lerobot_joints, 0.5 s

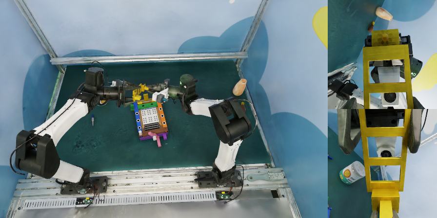R joints 24 103 54 48 -52 -59, 371 2 236, 25 97 -2, 53 -12 84, 12. L joints -19 83 63 -12 54 -87, 317 50 270, 20 -93 -32, 47 -19 86, 54. Camera -196 -40 946, 54 -3 -84, -5 -100 0
{"right_j1.pos": 24.1, "right_j2.pos": 102.9, "right_j3.pos": 53.7, "right_j4.pos": 47.5, "right_j5.pos": -51.8, "right_j6.pos": -58.8, "right_grip.pos": 13, "left_j1.pos": -19.0, "left_j2.pos": 83.0, "left_j3.pos": 62.8, "left_j4.pos": -12.4, "left_j5.pos": 54.4, "left_j6.pos": -87.4, "left_grip.pos": 60}

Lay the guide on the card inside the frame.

{"right_j1.pos": 27.9, "right_j2.pos": 107.2, "right_j3.pos": 73.5, "right_j4.pos": 4.0, "right_j5.pos": -35.5, "right_j6.pos": -61.1, "right_grip.pos": 0, "left_j1.pos": -14.4, "left_j2.pos": 78.1, "left_j3.pos": 63.2, "left_j4.pos": -21.0, "left_j5.pos": 57.9, "left_j6.pos": -82.5, "left_grip.pos": 59}
